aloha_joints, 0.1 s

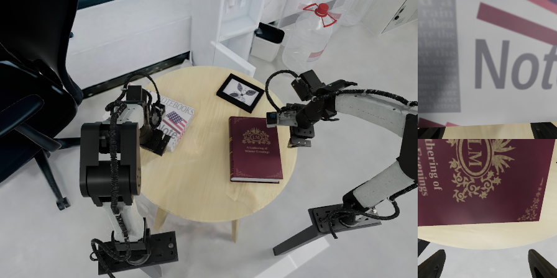R joints 19 91 58 -48 -5 -61, 281 -200 72, 12 14 -98, 98 -19 9, 94. L joints -6 101 57 -38 8 26, 319 250 27, 13 -16 -98, -54 -84 6, 94. Camera -136 211 879, 46 -16 -87, -18 -98 8
[-0.112, 1.758, 1.002, -0.668, 0.140, 0.446, 1.00, 0.326, 1.590, 1.017, -0.837, -0.095, -1.058, 1.00]

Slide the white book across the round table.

[-0.122, 1.766, 1.026, -0.628, 0.105, 0.424, 1.00, 0.326, 1.590, 1.017, -0.837, -0.095, -1.058, 1.00]
